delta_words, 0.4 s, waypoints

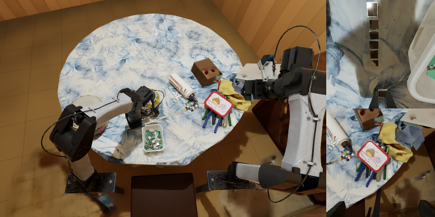R 355 564 368, -4 89 46, 100 2 5, 92. L -112 825 335, -3 100 -3, 38 -2 -93, 9. Camera 867, 2 89 46, 100 -2 0

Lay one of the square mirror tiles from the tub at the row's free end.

R right 0 L right 4 down 22 away 10 tipaway 1 cw 1 tipright 1 close 4
